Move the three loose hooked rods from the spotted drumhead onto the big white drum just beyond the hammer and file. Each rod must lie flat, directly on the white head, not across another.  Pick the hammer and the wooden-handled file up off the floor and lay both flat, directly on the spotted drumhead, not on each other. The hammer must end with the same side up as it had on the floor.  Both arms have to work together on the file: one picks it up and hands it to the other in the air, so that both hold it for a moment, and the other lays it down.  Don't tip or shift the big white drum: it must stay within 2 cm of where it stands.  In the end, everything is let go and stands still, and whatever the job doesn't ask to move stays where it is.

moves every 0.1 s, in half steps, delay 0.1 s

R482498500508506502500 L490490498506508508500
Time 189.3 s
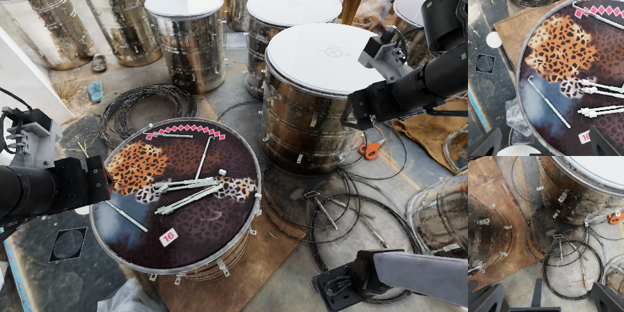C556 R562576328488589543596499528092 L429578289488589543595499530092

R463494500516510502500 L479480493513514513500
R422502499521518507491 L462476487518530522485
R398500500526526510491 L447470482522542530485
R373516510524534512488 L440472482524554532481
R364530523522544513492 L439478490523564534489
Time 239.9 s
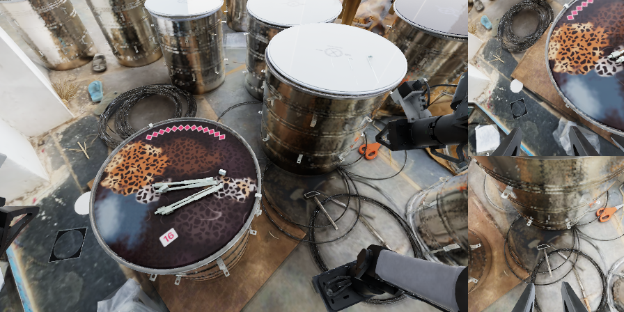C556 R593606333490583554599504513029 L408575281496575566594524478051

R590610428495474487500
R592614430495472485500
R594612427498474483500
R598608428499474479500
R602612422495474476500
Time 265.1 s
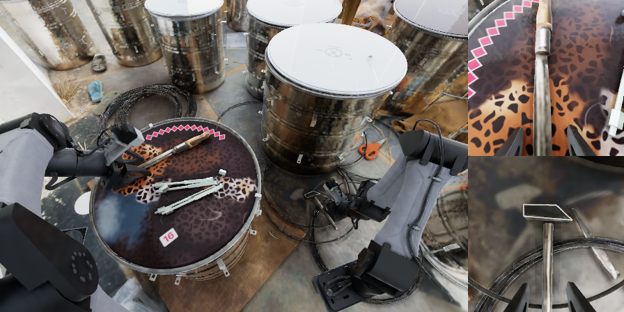C556 R590709326481590540592502539040 L437610320560571537551501414046

R507502487493506496500 L501504494
R507502487493506496500 L501504494
R507502487493506496500 L501504494
R507502487493506496500 L501504494
R507502487493506496500 L501504494
R507502487495506497500 L501504494
R505502489495504497500 L501504494
R502500492 L501504494
R501500494 L501504494
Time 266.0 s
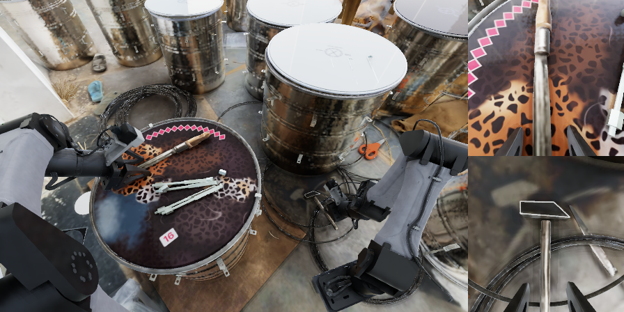C556 R591709326483590539592501538040 L437610320560571537551501414046

R501500494 L501504494
R501498496 L501504494
R501498496 L501504494
R499498494 L501504496
R499498496 L501504496
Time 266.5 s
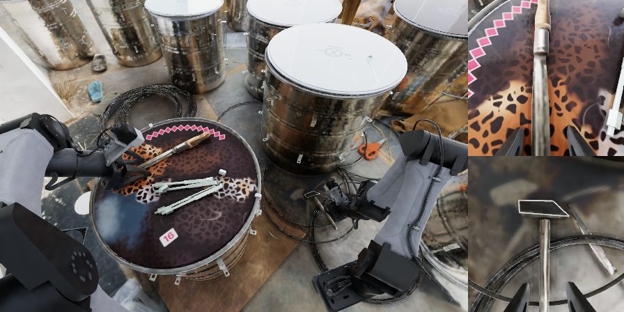C556 R591709326484591539593500538040 L437610319561571536551500414047

R499498496 L498504498
R499498496 L498504498
R499498496 L498504498
R499498496 L498504498
R499498496 L498504498
R499498496 L498504498
L498504498
L498504498
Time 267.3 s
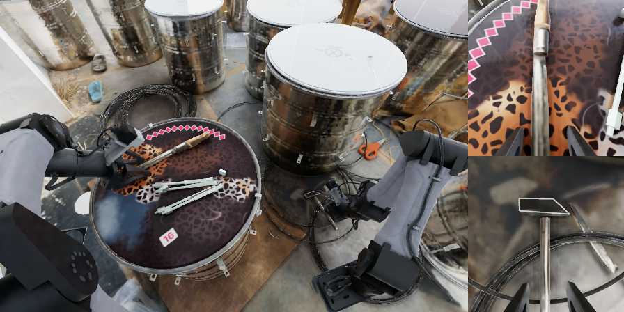C556 R591709325484591538593501537040 L437610319561571536551500414047

L498504498
L498504498
L498504498
L498504498
R494532488497502503500 L500474490505500505500
R489562475493504505500 L500446484514500511500
R488586471492504506500 L495406476525500518500
R487602466492504506500 L492366470537500525500
